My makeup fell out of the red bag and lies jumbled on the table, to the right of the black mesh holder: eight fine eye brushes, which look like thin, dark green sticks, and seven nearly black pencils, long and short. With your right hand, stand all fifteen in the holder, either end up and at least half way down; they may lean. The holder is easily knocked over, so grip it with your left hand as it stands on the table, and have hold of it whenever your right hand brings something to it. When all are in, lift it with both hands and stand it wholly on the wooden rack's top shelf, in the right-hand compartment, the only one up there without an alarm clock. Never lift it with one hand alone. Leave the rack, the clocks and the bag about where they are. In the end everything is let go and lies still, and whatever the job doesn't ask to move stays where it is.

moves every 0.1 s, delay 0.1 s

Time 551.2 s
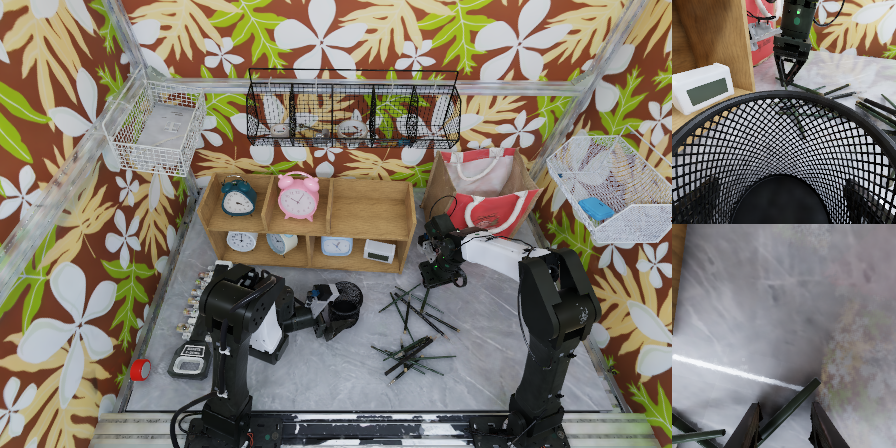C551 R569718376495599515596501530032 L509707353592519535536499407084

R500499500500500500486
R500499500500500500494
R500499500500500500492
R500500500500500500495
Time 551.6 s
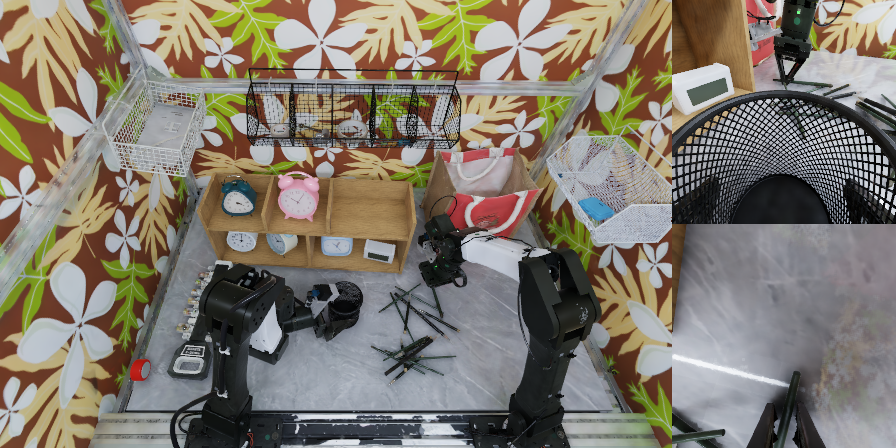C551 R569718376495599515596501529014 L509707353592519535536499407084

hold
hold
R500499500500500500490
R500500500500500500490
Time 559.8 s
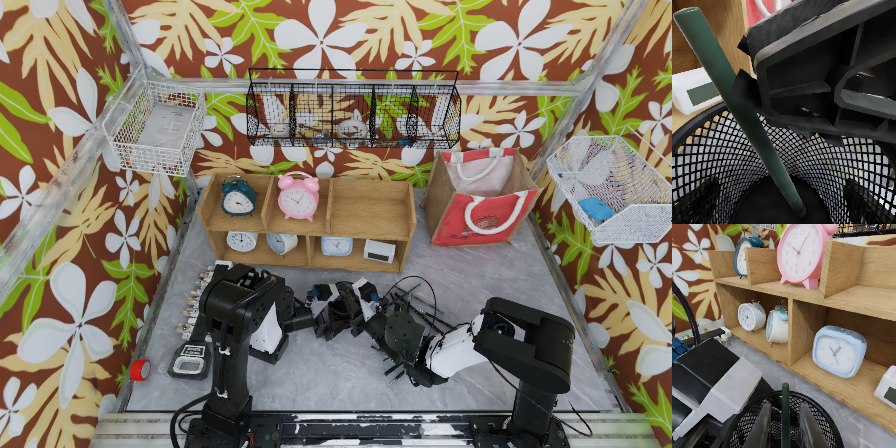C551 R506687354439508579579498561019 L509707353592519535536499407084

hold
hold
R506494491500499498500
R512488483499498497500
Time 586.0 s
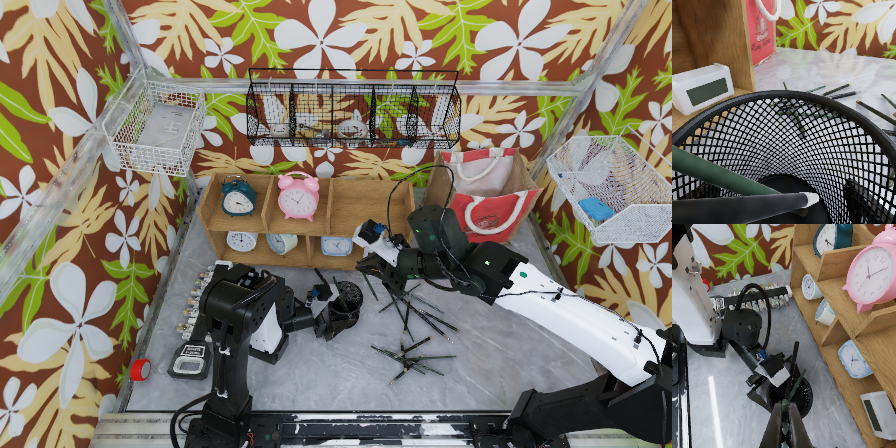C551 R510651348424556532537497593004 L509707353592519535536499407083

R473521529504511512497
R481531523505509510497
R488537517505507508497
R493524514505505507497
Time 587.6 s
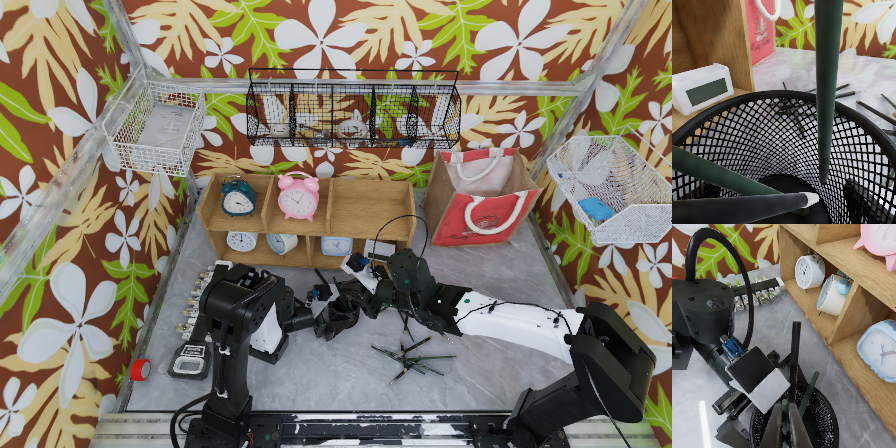C551 R504680352421547539544501590004 L509707353592519535536499407083

R501514507502503502497
R501512507502503502497
R501509507502503502497
R501507508502503502497
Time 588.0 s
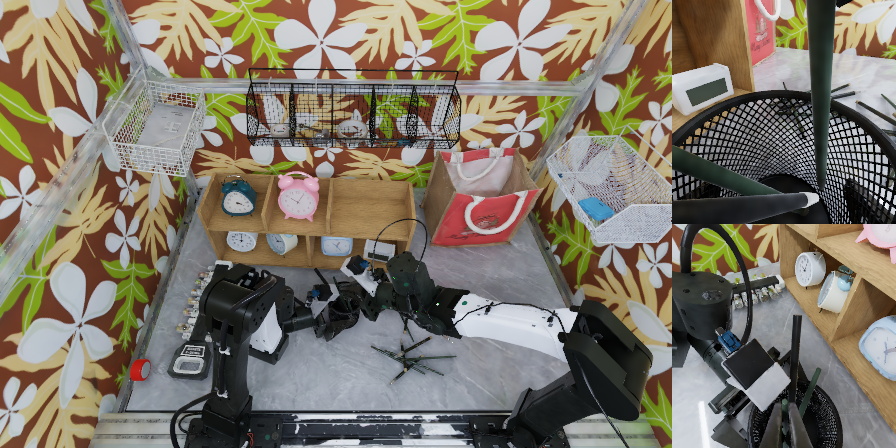C551 R504682351421547539544501590004 L509707353592519535536499407083

R501506508502503501497
R501506508502503501497
R501504507502503501497
R501500507502502502497
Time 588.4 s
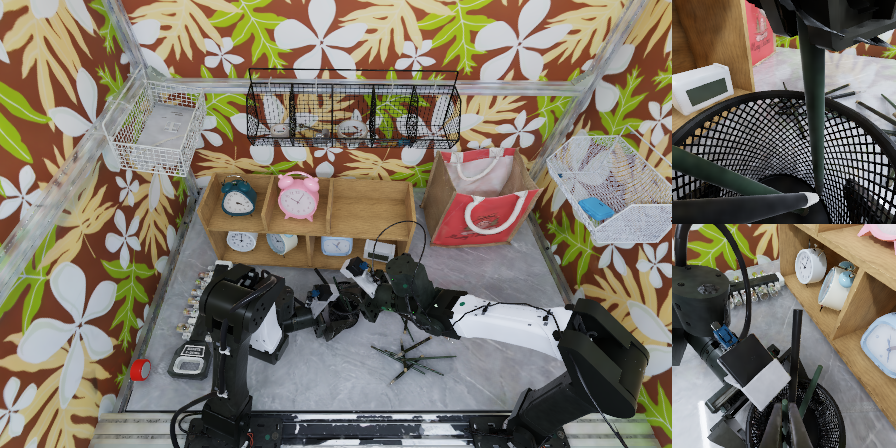C551 R504684352421547539545501590004 L509707353592519535536499407083

R501497506502502502497
R500497504
hold
hold
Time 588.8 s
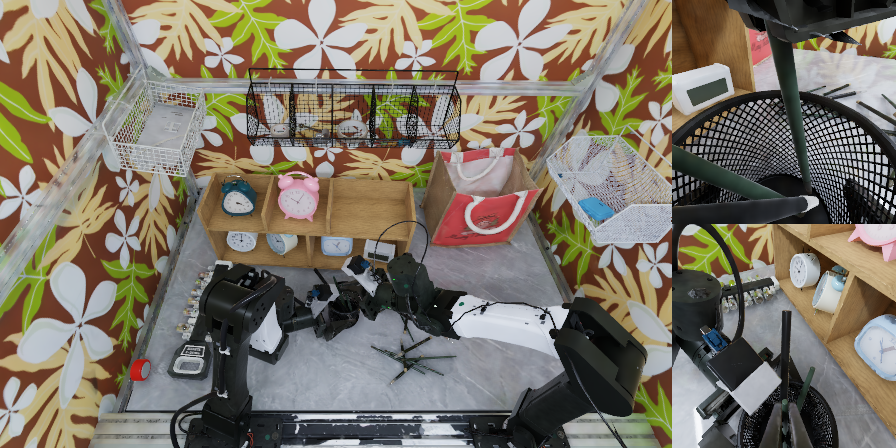C551 R504683353421545541546500589004 L509707353592519535536499407083

R500501498
R500502498
R500502498
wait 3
R501501500500500499517
R501501500500500499517
R501501500500500499513
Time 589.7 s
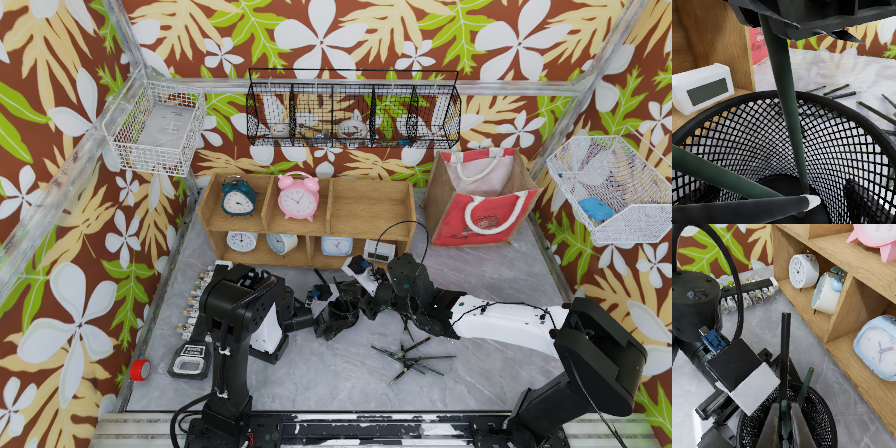C551 R505683354421545542547500588013 L509707353592519535536499407083

hold
hold
hold
R508492495499501500500
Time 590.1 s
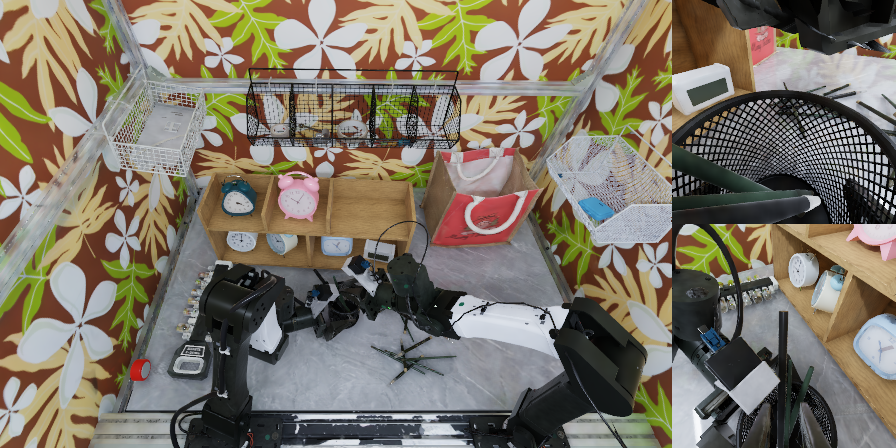C551 R505684353421545542547500588020 L509707353592519535536499407083

R517483491498503501500
R527475485495506502500
R532467483494509503500
R532477485490514504511
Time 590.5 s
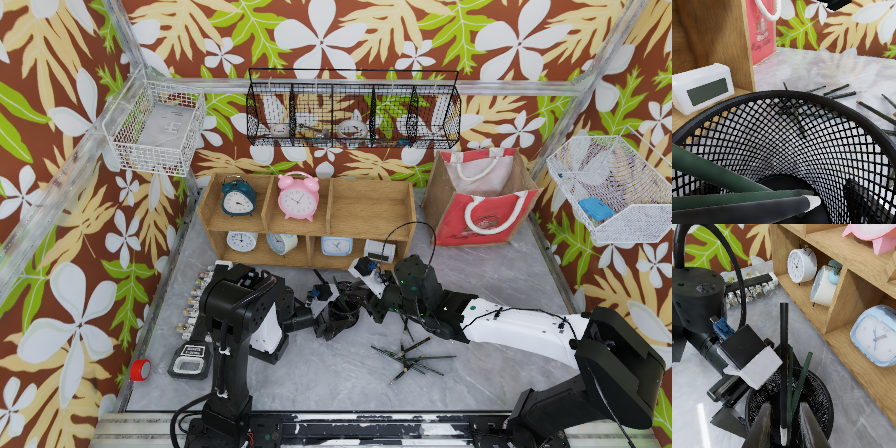C551 R510680350422547543549502587020 L509707353592519535536499407083

R531494487486518503511
R528510488482520502506
R526516489481522502500
R524513489481523503500
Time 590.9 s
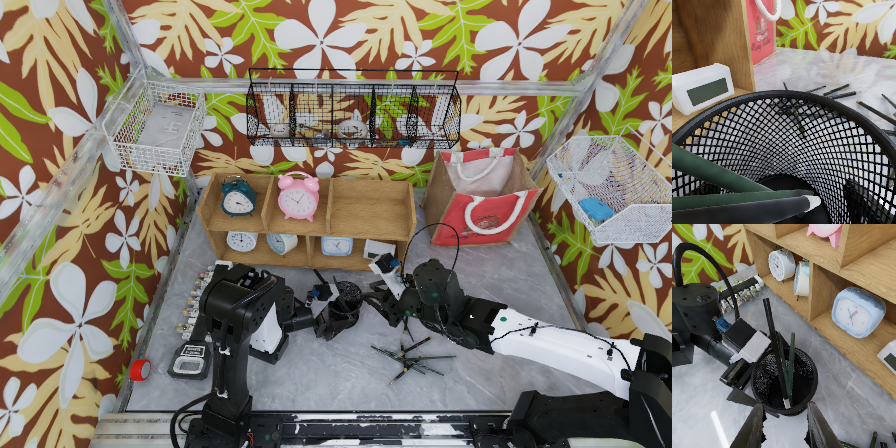C551 R519677347429550549562513577030 L509707353592519535536499407083

R525510490482524504500
R525508490482525505500
R526509490482525505500
R526511490482525504500
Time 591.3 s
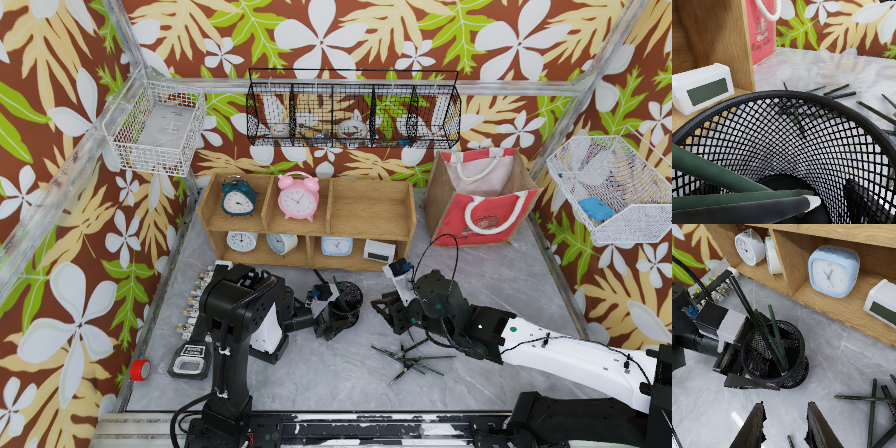C551 R525681343439558554577527558030 L509707353592519535536499407083

R527512490483525504500
R527512489483525504500
R528512489483525504500
R528511489482525504500
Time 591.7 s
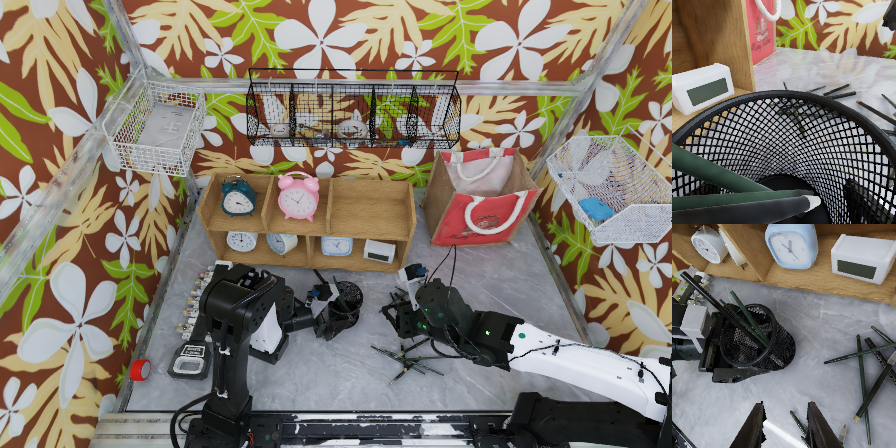C551 R532685340450566556586538534030 L509707353592519535536499407083

R527511488482525504500
R527511488483525504500
R526509488483525504500
R525507488484525504500
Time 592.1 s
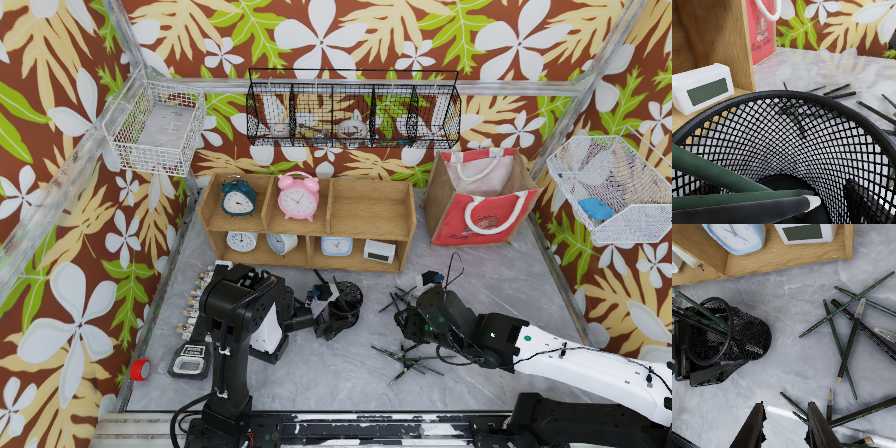C551 R540690337461575554590543505030 L509707353592519535536499407083

R525506488484525504500
R525504490484525505500
R525503491485525505500
R524502491485525505500
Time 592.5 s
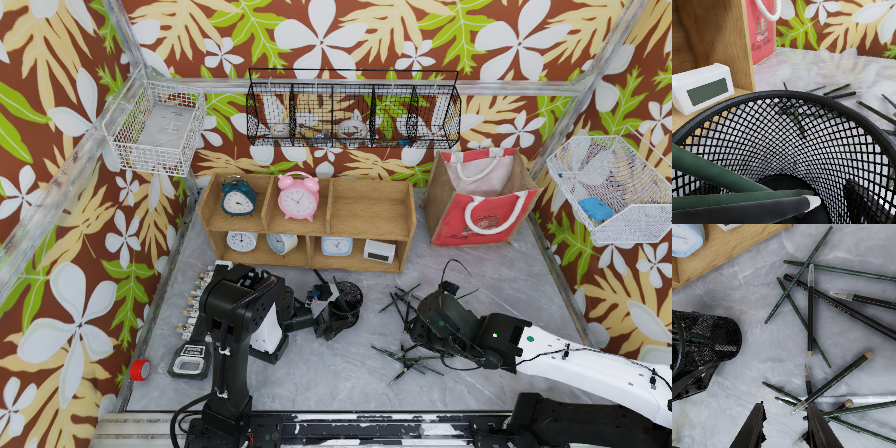C551 R547694333472583548587543477030 L509707353592519535536499407083

R523503489484524506500
R521503488483524506500
R520504487483524506500
R516504487483523506500
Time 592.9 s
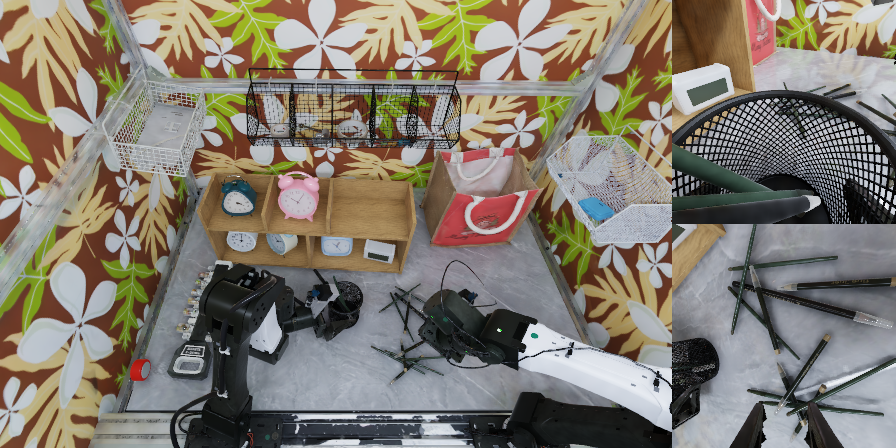C551 R554698330480589540577540450030 L509707353592519535536499407083

R514505488482523506500
R511505490482523505500
R509506491482523505500
R508507490481522505500
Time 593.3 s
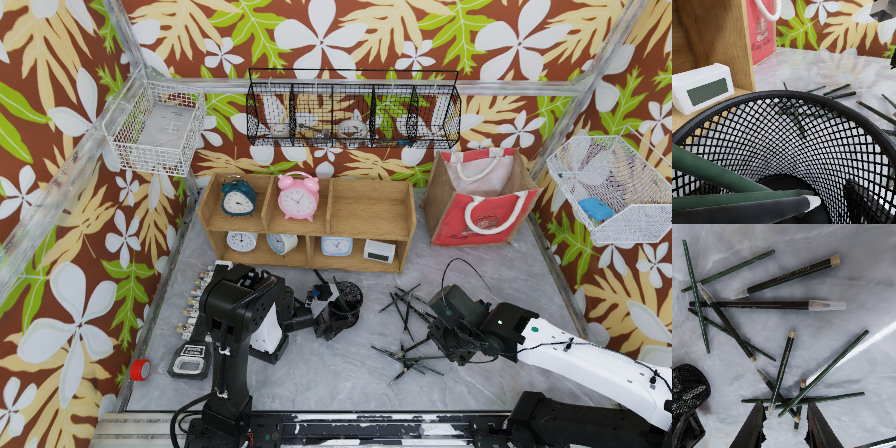C551 R559701328484594530561533428030 L509707353592519535536499407083

R508507490481523505500
R507506490481522505500
R506505490482521504500
R504502491487516504500
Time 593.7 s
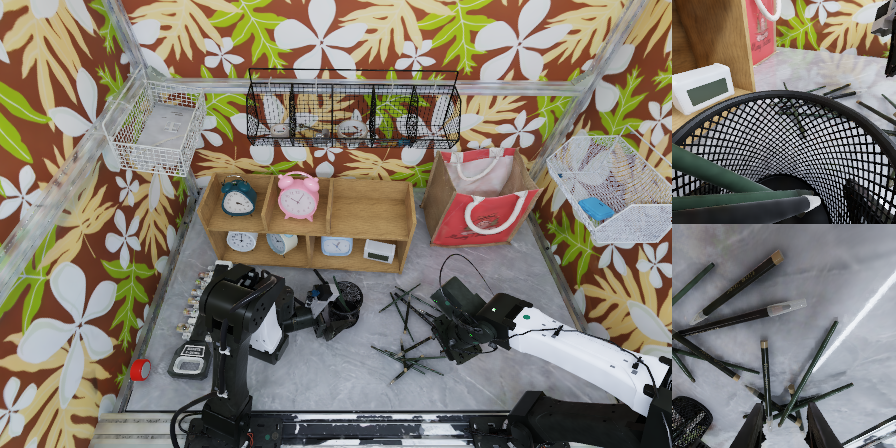C551 R562704327486598516541521411030 L509707353592519535536499407083

R503501491488514503500
R503501492489513503500
R505503492487514502500
R504501493490510502500
